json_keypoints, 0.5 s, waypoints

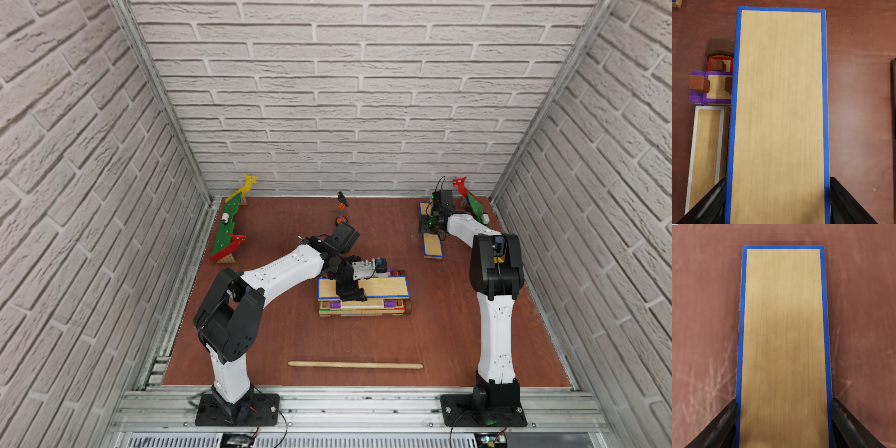R 591 -291 18, 56 -7 -83, -10 -99 1, 63. L 287 -11 120, 2 -54 -84, -100 -2 -1, 63. Camera -118 65 903, 63 0 -78, 0 -100 0
{"right": {"points": [523.8, -283.4, 117.3, 595.0, -250.1, 17.6, 586.6, -332.8, 18.6]}, "left": {"points": [284.1, 54.2, 221.0, 245.4, -12.2, 119.9, 328.5, -10.3, 120.9]}}

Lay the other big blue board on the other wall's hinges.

{"right": {"points": [523.4, -283.4, 148.7, 592.6, -270.3, 49.2, 588.3, -312.6, 49.7]}, "left": {"points": [282.7, 54.1, 217.7, 263.1, -11.7, 117.0, 305.4, -10.9, 117.2]}}
